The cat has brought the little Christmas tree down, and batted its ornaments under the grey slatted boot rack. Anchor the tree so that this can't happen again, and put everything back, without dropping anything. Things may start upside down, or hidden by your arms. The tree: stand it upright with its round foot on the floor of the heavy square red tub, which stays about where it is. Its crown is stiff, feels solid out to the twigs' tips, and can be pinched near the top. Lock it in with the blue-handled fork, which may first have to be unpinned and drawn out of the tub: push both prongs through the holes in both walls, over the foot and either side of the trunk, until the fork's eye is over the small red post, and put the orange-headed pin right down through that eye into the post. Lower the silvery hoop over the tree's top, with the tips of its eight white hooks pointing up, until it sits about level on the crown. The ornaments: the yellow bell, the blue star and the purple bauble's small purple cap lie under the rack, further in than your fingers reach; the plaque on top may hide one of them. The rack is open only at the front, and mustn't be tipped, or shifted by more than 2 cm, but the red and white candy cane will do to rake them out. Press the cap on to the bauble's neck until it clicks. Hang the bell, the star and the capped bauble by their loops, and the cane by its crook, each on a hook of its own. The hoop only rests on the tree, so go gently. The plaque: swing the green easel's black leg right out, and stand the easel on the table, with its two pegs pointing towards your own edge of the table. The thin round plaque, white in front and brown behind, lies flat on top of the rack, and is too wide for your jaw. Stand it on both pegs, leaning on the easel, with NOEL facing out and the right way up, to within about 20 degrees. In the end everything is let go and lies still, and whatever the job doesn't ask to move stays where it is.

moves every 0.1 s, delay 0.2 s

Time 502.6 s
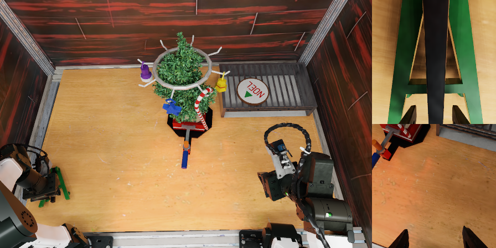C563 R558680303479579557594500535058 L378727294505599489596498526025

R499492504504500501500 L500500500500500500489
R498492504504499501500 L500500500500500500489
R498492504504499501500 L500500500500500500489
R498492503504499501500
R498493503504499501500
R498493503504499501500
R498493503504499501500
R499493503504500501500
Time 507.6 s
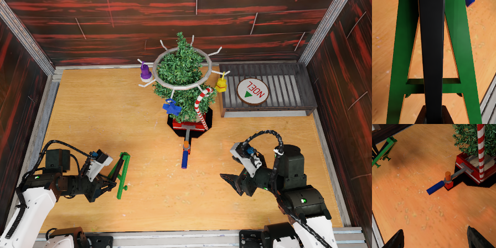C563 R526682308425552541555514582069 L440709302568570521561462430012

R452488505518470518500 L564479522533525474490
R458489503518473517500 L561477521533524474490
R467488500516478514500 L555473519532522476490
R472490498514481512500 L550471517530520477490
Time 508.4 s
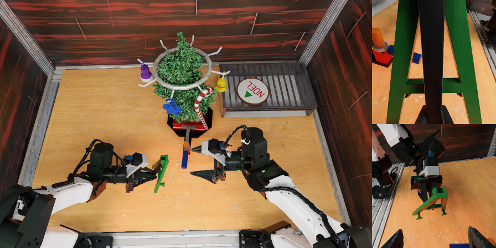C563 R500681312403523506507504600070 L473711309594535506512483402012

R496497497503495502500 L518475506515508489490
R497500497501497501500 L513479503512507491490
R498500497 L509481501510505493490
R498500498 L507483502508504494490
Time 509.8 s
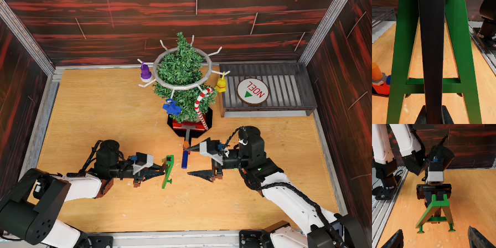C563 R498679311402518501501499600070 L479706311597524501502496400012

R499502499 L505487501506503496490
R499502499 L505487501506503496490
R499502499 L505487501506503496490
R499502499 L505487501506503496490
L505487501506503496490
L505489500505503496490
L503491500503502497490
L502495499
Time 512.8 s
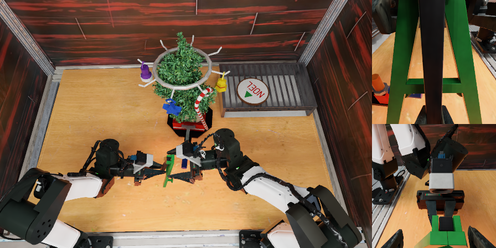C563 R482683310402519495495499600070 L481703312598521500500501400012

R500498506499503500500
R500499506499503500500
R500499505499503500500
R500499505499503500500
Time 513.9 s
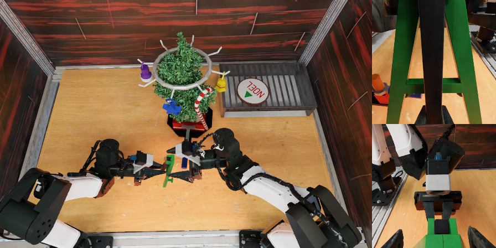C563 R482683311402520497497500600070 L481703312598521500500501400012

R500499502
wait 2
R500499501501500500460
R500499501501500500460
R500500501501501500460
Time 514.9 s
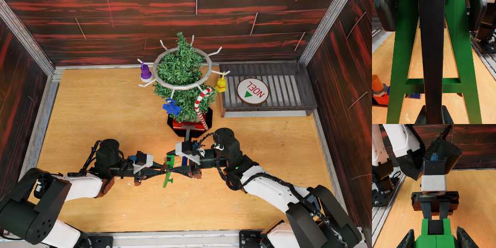C563 R482683312402520499498499600046 L481703311598520499499501400012

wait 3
L498500501500500502490
L497499501500500504490
L494499500500500508490
L491498499500499512490
L489498499500499514490
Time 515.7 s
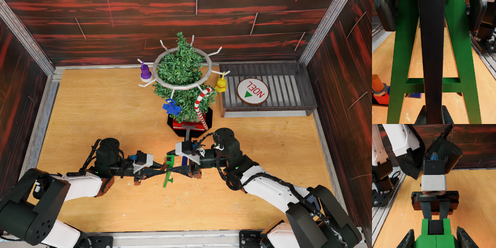C563 R482683312402520499499499600046 L480703311598522499498501400012

R500502498 L488498499500499515490
R501503498 L487499499499499516490
R501504498 L487500498499499517490
R500504498 L486499498499499517490
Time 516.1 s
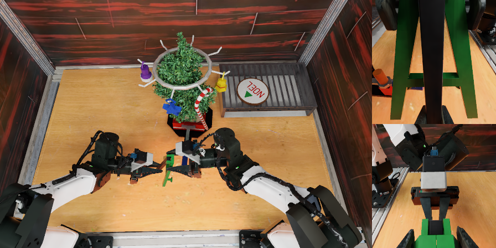C563 R482682312402519499499498600046 L478701312595533499498502400012

R500504498 L486498498499499517490
R500504497 L486498497499499518490
R500504497 L486497497499499518490
R500504497 L486496496499498518490
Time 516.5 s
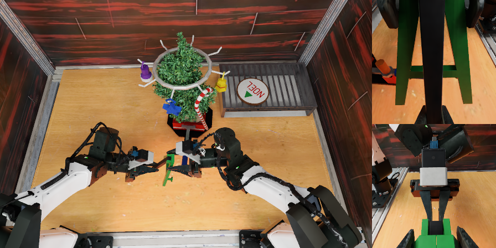C563 R482682313402519500500498600046 L474700312588547499498502400012

R500504497 L486496496499498517490
R500504497 L486495496499498517490
R500504497 L486495497499499517490
R499503497 L487494497499499517490
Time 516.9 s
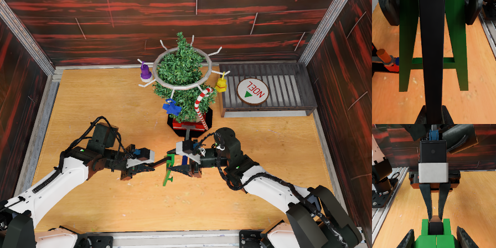C563 R482682313402519500499498600046 L471699312580560499498501400012

R499504497 L487494496499499517490
R500503497 L489494496499498515490
R499503497 L490494496499498513490
R499502497 L491495496500498511490
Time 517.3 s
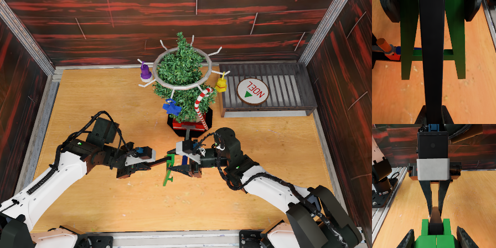C563 R482682313402519500500499600046 L469697312572570499498501400012

R499502497 L492495497500499509490
R499502497 L493496497500499508490
R499501498 L494496498500499507490
R500501498 L495497498500499505490
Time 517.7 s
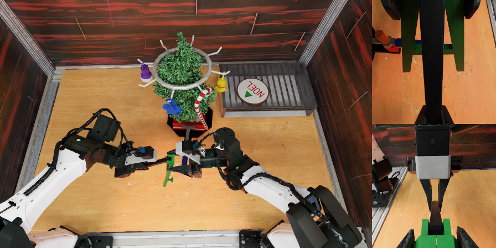C563 R482683312402520500499499600046 L467696312564577499498500400012

R500502498 L496498497500499504490
R500502497 L496499497500499504490
R500502497 L496499497500499504490
R500502497 L496499497499499503490
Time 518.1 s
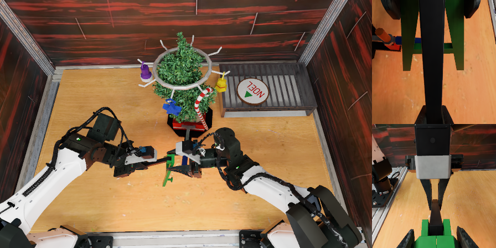C563 R482682312402519500499499600046 L466695312563578499498501400012

R500502497 L496499497499499503490
R500502497 L496499497499499503490
R500502498 L496499497499499503490
R500502498 L496499497500499503490
R500502498 L496499497500499503490
R500502498 L497499497
R500502498 L497499498
R500502498 L497499498
R500502498 L497499498
R500502498 L497499498
R500502498 L497499498
R500501498 L497499498
L497500499
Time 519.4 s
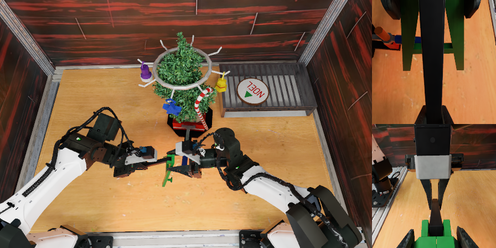C563 R482683312402519499499499600046 L466695312562579499498500400012

L498500499
hold
hold
hold
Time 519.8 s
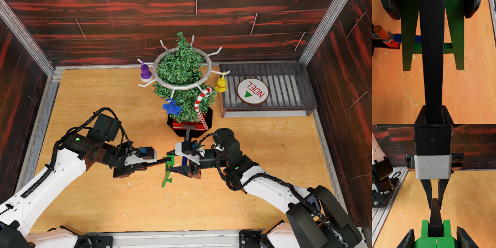C563 R482683312402519499499499600046 L466695311561579499499500400012

hold
L499500500500500500525
L499500500500500500525
L500500500500500500520
R500495504 L501498498
R500493505503500502490 L502498498
R500493505503500502490 L503497497499501497500
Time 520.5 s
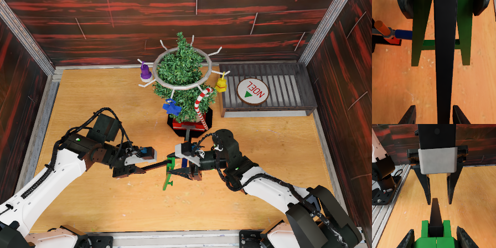C563 R482685311402521498498502600046 L465696312559581501500501400036

R499493505503500502490 L504497497498501497500
R499494505503501502490 L504497497498501497500
R499493505503501502490 L500493497498501497500
R500493506503501502490 L497489497499502497500
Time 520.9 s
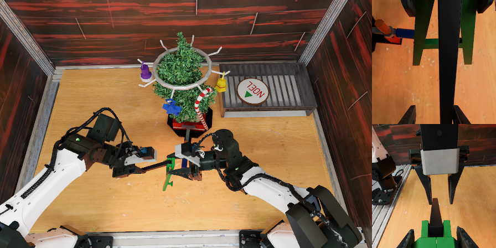C563 R482685310402521497497503600045 L465696312558581501500501400036

R500493506504501502490 L489480497499502497500
R500494506504501502490 L482473496498502497500
R508490503503501502490 L476472494499496496500
R516486501503501502490 L475476489498491496500
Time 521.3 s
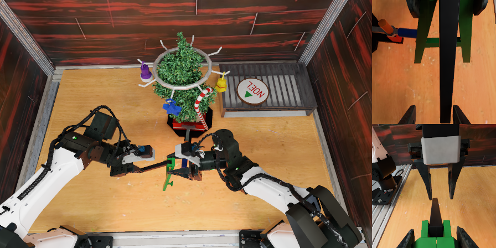C563 R482685310402521497497502600045 L462692313558582502501502400036

R536478496503502501490 L473487483496481495500
R552473493503503500490 L471495484495473495500
R564480493500510496490 L469504485494466495500
R568494493495515491490 L468506490495462495500
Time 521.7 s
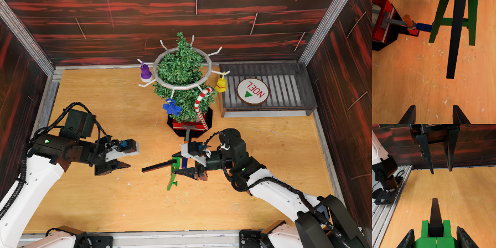C563 R489681310402520499500501600045 L453683312558580514515507401036

R570511496489520486490 L468505495496461495500
R571521498486524484490 L468505498496460495500
R572521499485526483490 L468505499496460495500
R572515499487527483490 L467506498497459495500
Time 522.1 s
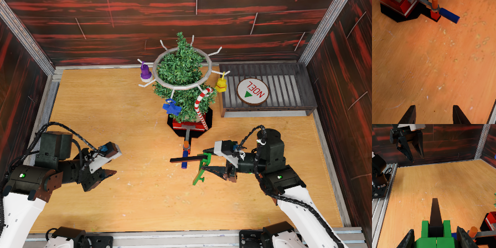C563 R515677311407529522524503597045 L439682308549578538556506417036

R573513500488527482490 L467507499497461495500
R573513498488527482490 L468507499497463495500
R573514497488526482490 L472507500497467496500
R572513497488526482490 L475509500496471496500
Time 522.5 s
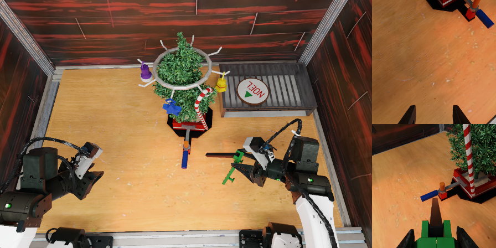C563 R540680314425546547556507582045 L429680305533576557584505445036

R571513497488525483490 L479509499497476497500
R571512498489525483490 L482510498497479497500
R569513500492524486490 L486510499497484497500
R568514501494522488490 L490510499497487498500
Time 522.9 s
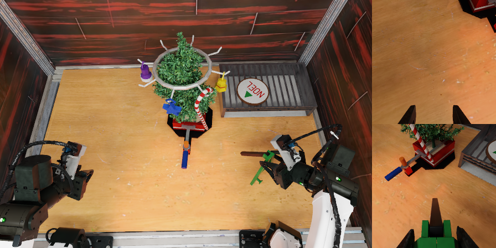C563 R564685315450562560580506560045 L421680305518575563595503469036

R566516503496521492490 L494510500497492498500
R565517505498520493490 L496509500497495498500
R561517506500518494490 L499510500498497498500
R558517506501517495490 L501509500
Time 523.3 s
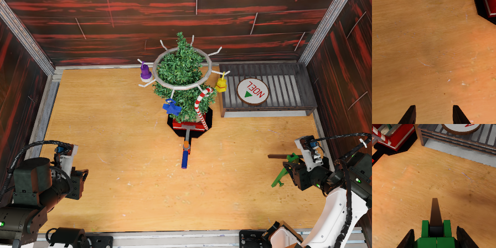C563 R584691315470569566592504538045 L418680304512575565598501480036

R551516504501516496490 L502509500
R547514504501515497490 L502508501
R540511504501513497490 L502509501
R535509504501511498490 L503509501
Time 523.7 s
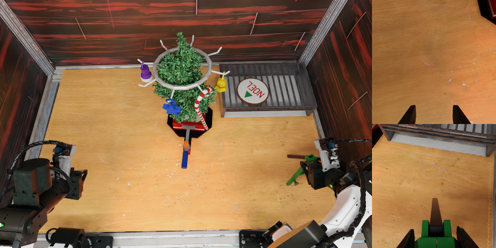C563 R598696316481570569597501525045 L418680304511575565598501482036

R528508502500509499490 L503509501498502499500
R524506501500508499490 L503508501
R518504500500507499490 L503508501
R515502500500505499490 L503508501498502499500
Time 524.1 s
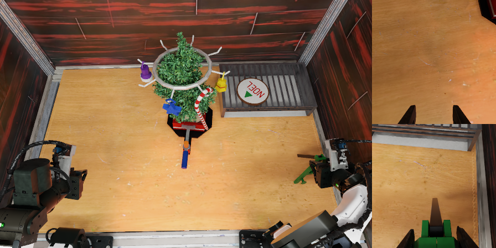C563 R606699317488569571599500516045 L417680304511575565599501483036

R511502500500504499490 L503508501498502499500
R509502499499504500490 L503508501498502499500
R508502499499503500490 L504508501498502499500
R507502498499503500490 L504508501498502499500
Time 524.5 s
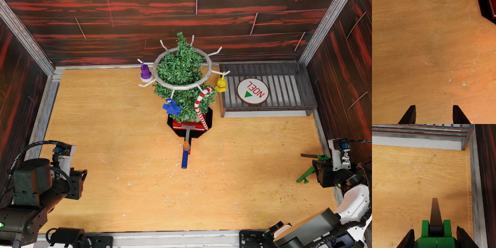C563 R609699317491569572599499513045 L417680304511575565599501483036

R506502499 L503507501
R506501499 L503507501
R506501499 L503506501
R506502498 L503506501
R506502498 L503506501
R506502499 L503506501
R506501499 L503506501
R506501498 L503506501
R506502498 L503506501
R506502499 L502504502
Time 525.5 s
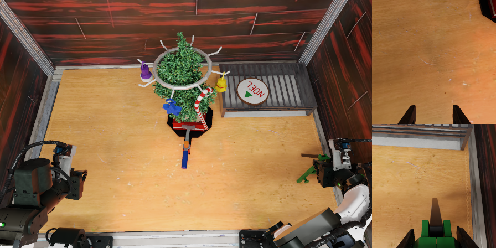C563 R609699317491569572599499513045 L417681304511576564599501483036

R506502499 L502502502
R506502498 L502500503
R506502498 L502500503
R506502498 L502500503
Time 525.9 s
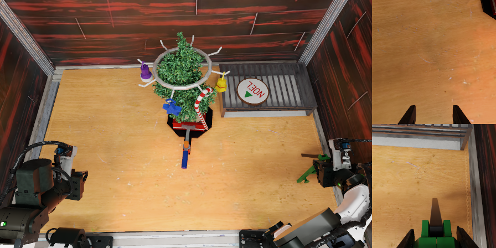C563 R609699317491569572599499513045 L417682304511577563599501483036

R506502498 L502500503
R506502498 L502500503
R505501499 L502500502
R504501500 L502500502
R502500500 L502500502
L502500502
L502500502
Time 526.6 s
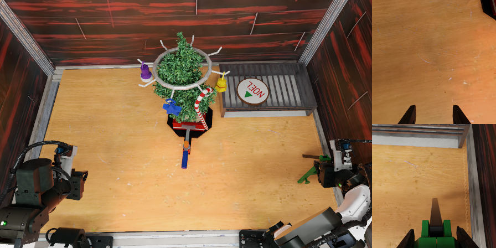C563 R610700317492570571599500511045 L417682304511577563599501483036

L502500502
R501501500 L502500501
R501502500
R501506500
R501510500
R500512500
R501512500
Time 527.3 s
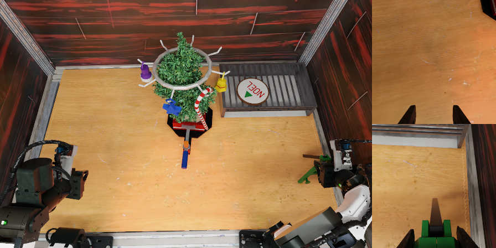C563 R610701317493570571599499511045 L418682304511577564598501483036

R502509501
R502508501
R502506501
R501505500
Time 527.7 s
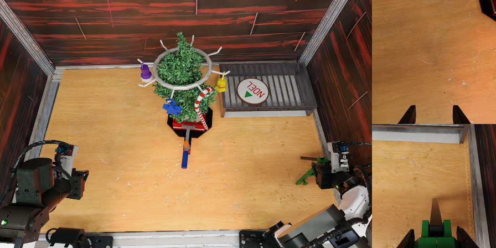C563 R610704316492570571599500511045 L418682304511576563598500482036

R501503500
R501502500
hold
hold
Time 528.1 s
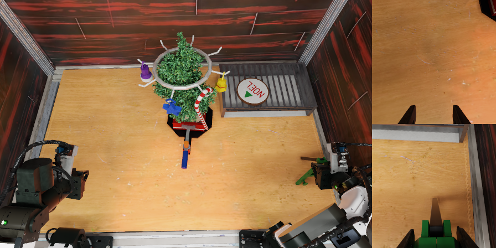C563 R611706317493570571599499511045 L418682304511576563598500482036

hold
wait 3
R499501500500500500535
R499500500500500499535
R499500500500500499529
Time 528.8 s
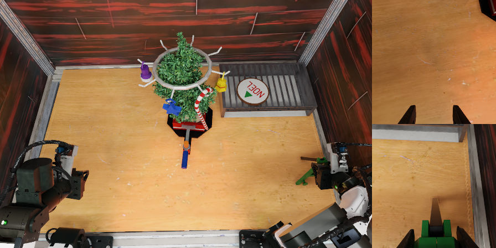C563 R611706317493570571599499511047 L418682304511576563598500482036

hold
hold
hold
hold
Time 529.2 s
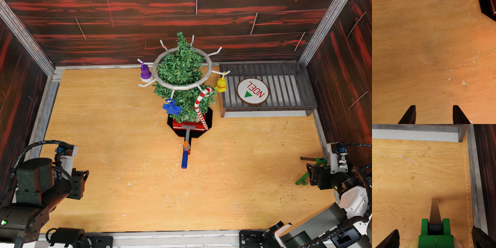C563 R611706317493570572599499511078 L418682304511576563598500482036

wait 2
R500494497
R500489494
R500478488
R502467483
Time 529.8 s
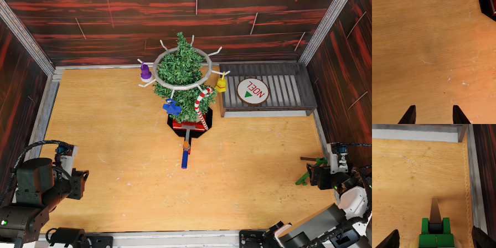C563 R611706316494570571599499510078 L418682304511576563598500482036

R502458481
R498456480501496500500
R485459485501496502500
R475461490501496504500
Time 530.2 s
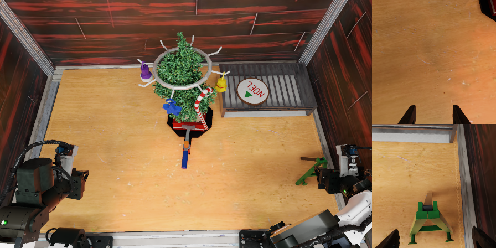C563 R614695310498571571600496506078 L418682304512576563598500482036

R455462504501497504500
R442462515501498504500
R435464524500500505500
R439468525498505506500
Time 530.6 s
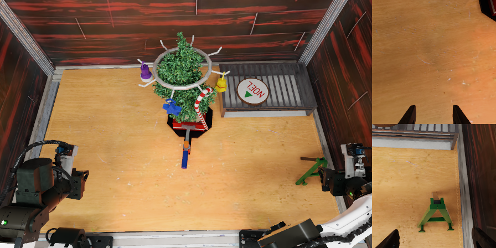C563 R607685309497570571599495509078 L418682304512576563598500482036

R454477532496509506492
R468482541495512505492
R486488555496515502479
R497493567497516501483
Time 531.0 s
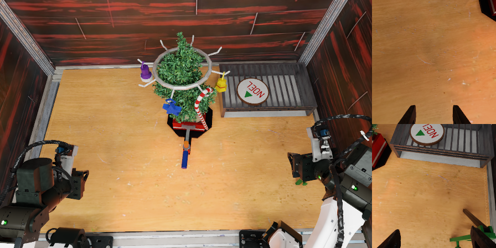C563 R580676319488572569598499518072 L418682304512576563598500482036

R503496572499516499477
R504493572502514498486
R503487565505512497491
R502483561506509497500
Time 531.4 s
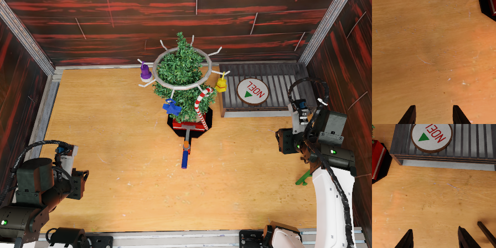C563 R575680335491579561599503511045 L418682304512576563598500482036

R501485552505507497500
R500488545504506498500
R501490535504505498500
R501491529504504498500
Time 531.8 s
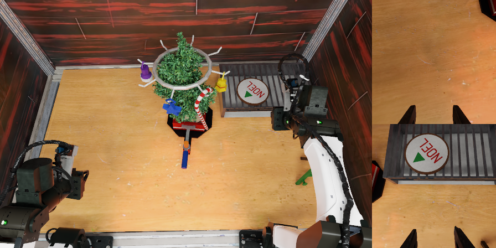C563 R574680351496579561600502505040 L418682304512576563598500482036

R501490522504502498500
R501490518504501498500
R502490515504501498500
R502491512504501499500
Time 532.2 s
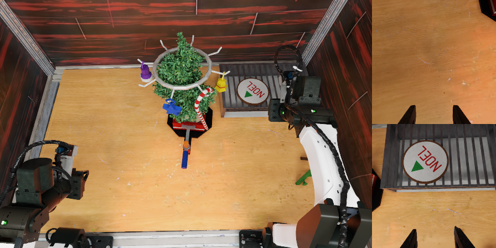C563 R573680357498579561600501502040 L418682304512576563598500482036

R501491512504501499500
R501491511504500499500
R501491511504500498500
R501491511504500498500
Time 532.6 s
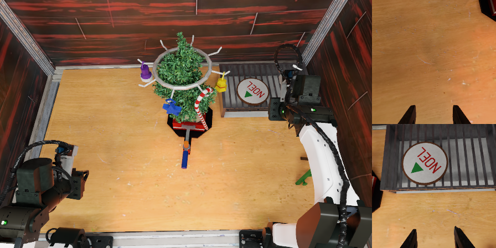C563 R573680357498579561600502501040 L418682304512576563598500482036

R501491511504500498500
R501491512504500498500
R501491511504500498500
R501491511504500498500
R501491511504500498500
R501491511504500499500
R501491511504500499500
R501492510504500499500
R501494509503500499500
R501494508
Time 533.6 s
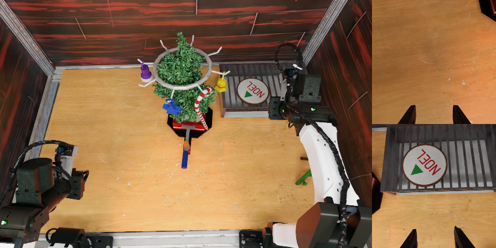C563 R573679358498579562600501501040 L418682304512576563598500482036

R500495508
R500495508
R501495508
R501495508
R501494508
R501495507
R501494507
R501495507
R501494507
R499498516
R498502524503500499500
R495510543504500499500
R493517557505500499500
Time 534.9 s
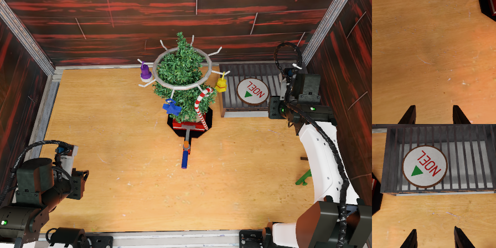C563 R573679360498579562600501502040 L418682304512576563598500482036

R491520569507501499500
R491519573508501499500
R491516574509502499500
R492514575510502498500
